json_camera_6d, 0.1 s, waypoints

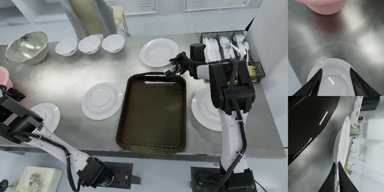R 153 -192 867, -55 -31 77, -42 -70 -58, 5. L -643 38 797, -27 24 93, 56 -75 36, 63. Camera 713, -13 -50 -86
{"right": {"position": [0.153, -0.192, 0.867], "rotation": [-0.720, 0.646, -0.255, -0.419, -0.697, -0.582], "gripper": 0.005}, "left": {"position": [-0.643, 0.038, 0.797], "rotation": [-0.787, -0.613, -0.066, 0.556, -0.752, 0.356], "gripper": 0.063}}

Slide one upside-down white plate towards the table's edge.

{"right": {"position": [0.159, -0.188, 0.874], "rotation": [-0.738, 0.631, -0.239, -0.426, -0.711, -0.559], "gripper": 0.000}, "left": {"position": [-0.655, 0.049, 0.769], "rotation": [-0.848, -0.499, -0.180, 0.398, -0.822, 0.407], "gripper": 0.062}}
